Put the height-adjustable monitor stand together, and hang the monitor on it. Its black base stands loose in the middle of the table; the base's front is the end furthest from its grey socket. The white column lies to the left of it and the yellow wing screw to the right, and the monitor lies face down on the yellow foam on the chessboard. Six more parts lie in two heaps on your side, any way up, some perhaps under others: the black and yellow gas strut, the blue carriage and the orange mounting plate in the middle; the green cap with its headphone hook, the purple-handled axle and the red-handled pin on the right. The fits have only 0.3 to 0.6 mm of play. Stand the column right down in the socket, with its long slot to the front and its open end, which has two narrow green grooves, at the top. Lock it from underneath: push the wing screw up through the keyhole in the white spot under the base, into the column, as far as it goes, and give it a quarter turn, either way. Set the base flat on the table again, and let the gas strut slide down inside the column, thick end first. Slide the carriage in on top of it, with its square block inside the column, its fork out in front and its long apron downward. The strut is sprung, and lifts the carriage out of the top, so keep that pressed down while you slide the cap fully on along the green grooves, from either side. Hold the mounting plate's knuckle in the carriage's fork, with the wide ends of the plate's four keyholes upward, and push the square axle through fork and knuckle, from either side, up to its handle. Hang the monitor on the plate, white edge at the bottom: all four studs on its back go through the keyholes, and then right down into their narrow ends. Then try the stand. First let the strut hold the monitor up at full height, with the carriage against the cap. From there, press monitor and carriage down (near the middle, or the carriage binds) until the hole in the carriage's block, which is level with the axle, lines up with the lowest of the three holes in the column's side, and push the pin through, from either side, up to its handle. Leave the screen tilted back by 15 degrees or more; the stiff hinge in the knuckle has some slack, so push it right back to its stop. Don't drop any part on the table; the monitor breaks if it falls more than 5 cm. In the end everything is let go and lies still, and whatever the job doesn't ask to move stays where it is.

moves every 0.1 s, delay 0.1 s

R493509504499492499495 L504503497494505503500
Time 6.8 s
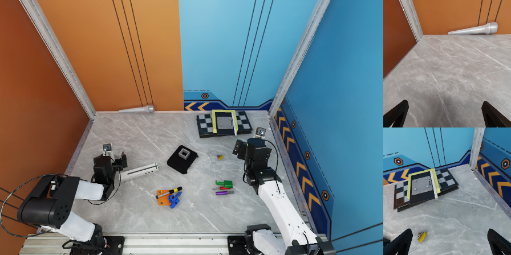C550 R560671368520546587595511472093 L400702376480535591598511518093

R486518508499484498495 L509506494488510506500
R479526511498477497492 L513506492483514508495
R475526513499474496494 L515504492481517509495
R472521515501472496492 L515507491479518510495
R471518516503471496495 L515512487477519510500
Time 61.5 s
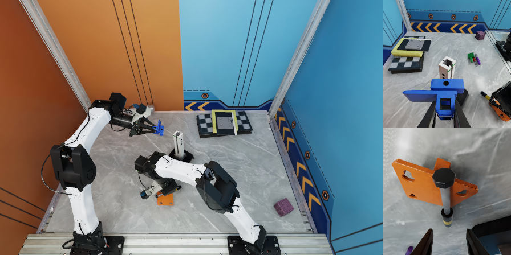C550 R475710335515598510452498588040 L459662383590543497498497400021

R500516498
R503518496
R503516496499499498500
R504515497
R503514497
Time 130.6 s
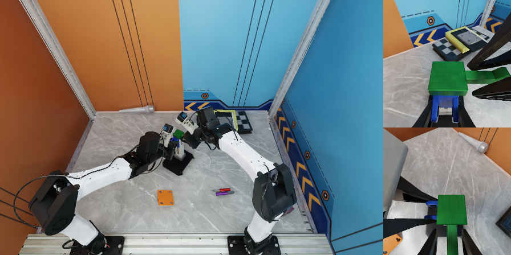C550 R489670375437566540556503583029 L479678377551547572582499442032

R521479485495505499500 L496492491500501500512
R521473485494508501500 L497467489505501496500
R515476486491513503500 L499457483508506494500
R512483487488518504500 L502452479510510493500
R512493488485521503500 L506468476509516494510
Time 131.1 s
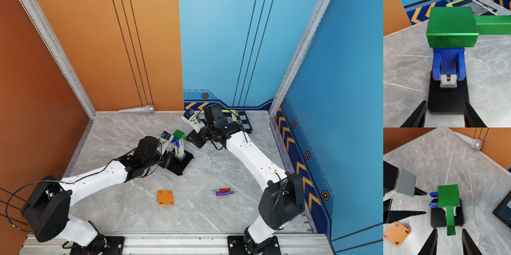C550 R495662371439567542562508578029 L472684369547560565581500441046

R513498488484523503500 L510485474507520497510
R510500491487519502500 L512490481506519497506
R509500489487518502500 L512491482506519497508
R509502488487518501500 L512489482507520496508
R508503489489516501500 L512484486508517495500
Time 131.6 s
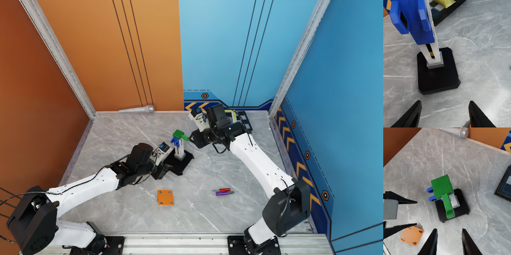C550 R499660368445571544577523559029 L470691356554568549567500426062

R508503488488516501500 L512487485508518495507
R509504487488517501500 L512489484507519495507
R508506488489515500500 L512488487508517495500
R509508488488516500500 L513490485507518495508
R510509487487517501500 L514492484507519496507
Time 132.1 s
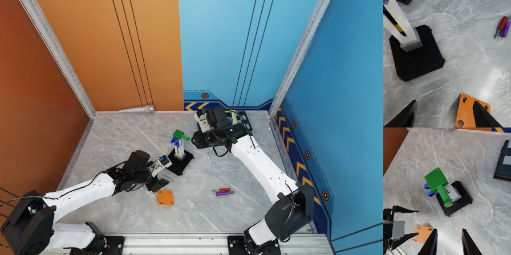C550 R501660365450575544585532541029 L467699344557575533552498414072

R509510488488515500500 L514490488507517495500
R509511486488516500500 L514493486507518495508
R510511485487518500500 L514496484506519496508
R509511487488515500500 L515494488507517495500
R510511487488517500500 L515497488506517495507
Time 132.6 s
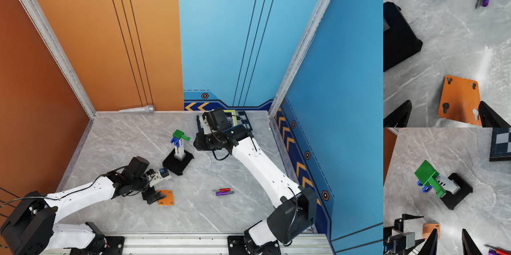C550 R503661361455578543589539523029 L465706335557580518537495407085

R511513486487518500500 L516501485505518495507
R510512488489515499500 L517498490506515494500
R510513487488516500500 L519492500506510493500
R511514486486518500500 L521484511508504491500
R513517483484521501500 L522481516509502490500
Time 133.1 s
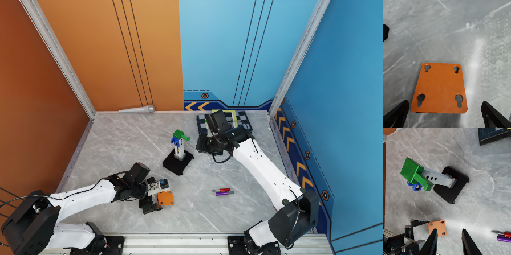C550 R506664358459582540589545499029 L463713326554584505522492403091

R514518482484522501500 L522480516509502490500
R515520482483523501500 L522480516509502490500
R515520483483523501500 L522480516509502490500
R515521484483523501500 L522480516509502490500
R515523483483523501500 L521480517509502490500
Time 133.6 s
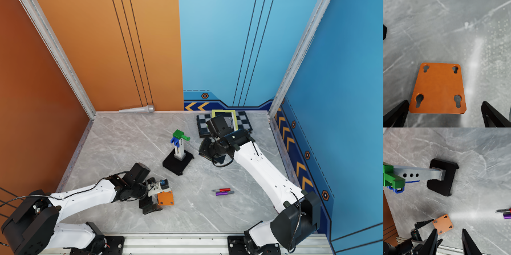C550 R509669353464587534583547469030 L463713325554584504521492403091

R515523483483523501500 L520481517508501490500
R515523483483524502500 L516484516507500492500
R515524483483524502496 L511489511505500494500
R514524483483523502500 L507494507504500496500
R513525483483523502500 L504497504
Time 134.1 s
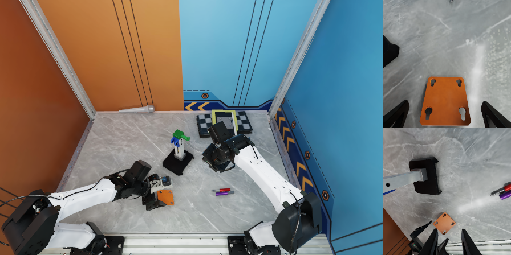C550 R513677349468591526569541440027 L468709329560580509519496402091

R513525484483523503500 L501499502
R513527484483523503500
R512526485484522503500 L498502499
R511527486485522503500 L498502499
R510527486485522503500 L498502499
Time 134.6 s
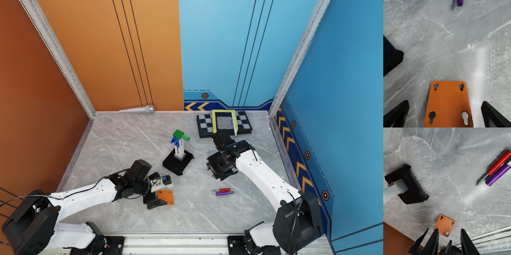C550 R518686344469594516550531419026 L469708330562578510519498402091

R511529486485522503500 L498502499
R511530485485521503500 L498502499
R511530485485520502500 L498502499
R510527487486517502500 L498502499
R508522489488514501500 L498502498
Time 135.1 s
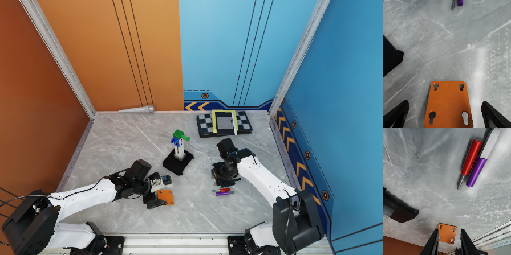C550 R522699339467594507524516404026 L469708330562578510519498402091

R508520490490512500500 L499502498
R507520490490509499500 L499502498
R507519490490508499500 L498502499
R506517490491507499500 L498502499
R506516490491506498500
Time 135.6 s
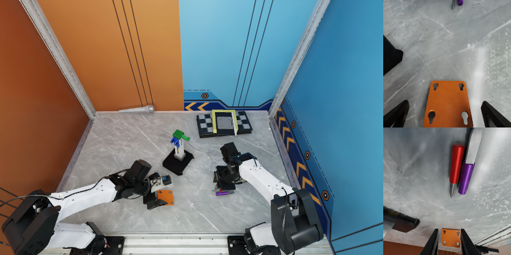C550 R524704338464593506511510401026 L469708330562578510519498402091

R506516489491505498500
R506516490491505498500
R507516489491505498500
R506513490492503497500
R505510491493502497500
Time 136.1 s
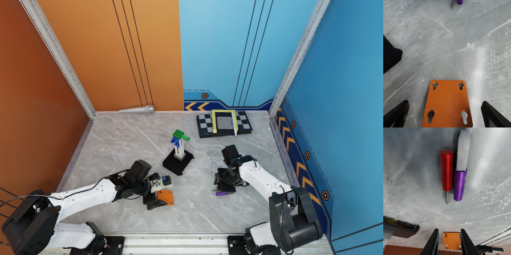C550 R525708337463593504505506400026 L469708329561578510519498402091

R504508492494501497500
R504508491493501497500
R504508491493501497500
R504508490493501497500
R504507491494501497500
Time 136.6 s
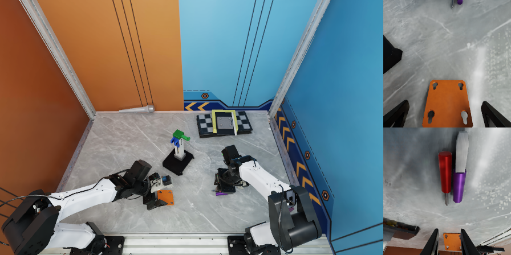C550 R525709337463593503504505400026 L469708329561578510519498402091

R504504493496500498500
R503503494497500498500
R503502496
R502501498
hold
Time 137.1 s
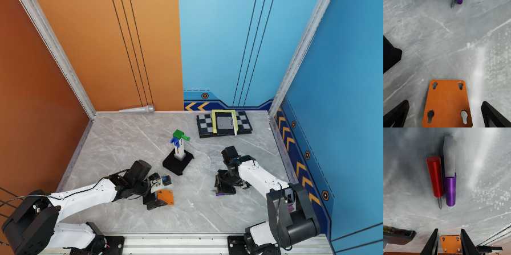C550 R526710335465593499504500400026 L468708329561578510519497402091

hold
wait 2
R502507503502497499500 L504505502501500500500
R504515505504495499500 L507510503503501499500
R504520505503496499500 L506516503
R502518506504497500500 L506518503502500499500
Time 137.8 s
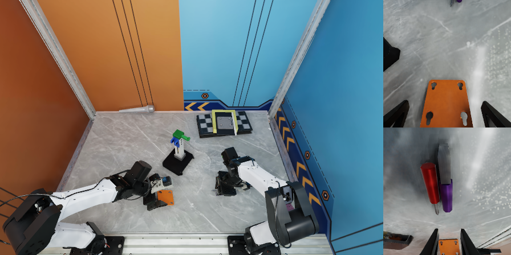C550 R527713334466594497505498400026 L469710329561579509518497402091

R500512508504498501500 L506512505
R499509508504498501500 L506508507503500499500
R499508508504498501500 L506507506503499499500
R499508506503499501500 L504508505
R499508505503499501500 L503509504
